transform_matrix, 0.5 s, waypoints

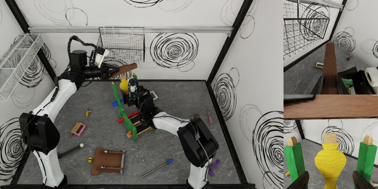R 459 9 239, 85 51 -14, 52 -86 0, 72. L 501 69 342, 43 -87 -24, -81 -49 31, 24. Camera -125 -53 897, 64 -1 -77, -1 -100 1
right matrix: 0.118 0.517 0.848 0.459 0.066 -0.856 0.512 0.009 0.991 -0.004 -0.135 0.239; gripper: 0.072
left matrix: 0.390 -0.814 0.430 0.501 -0.063 -0.490 -0.870 0.069 0.919 0.312 -0.242 0.342; gripper: 0.024

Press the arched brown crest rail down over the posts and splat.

right matrix: 0.116 0.515 0.850 0.478 0.067 -0.857 0.510 0.021 0.991 -0.003 -0.134 0.235
left matrix: 0.393 -0.815 0.426 0.500 -0.063 -0.486 -0.872 0.069 0.917 0.316 -0.242 0.341; gripper: 0.000
